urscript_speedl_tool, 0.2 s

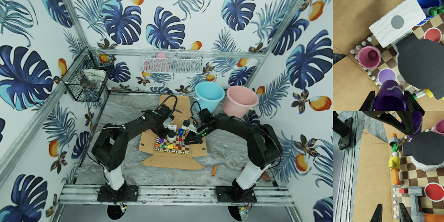R 141 740 391, -73 64 -22, 11 43 90, 23. L -2 752 446, 18 96 20, 76 0 -65, 38. Camera 854, 2 76 64, 100 -3 0

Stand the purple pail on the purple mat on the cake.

speedl(in_tool([0.007, 0.002, -0.001, -0.02, 0.04, -0.05]), a=5) # right
rq_move(194) # right
speedl(in_tool([-0.013, -0.006, 0.059, 0.00, 0.00, 0.00]), a=5) # left
rq_move(165) # left
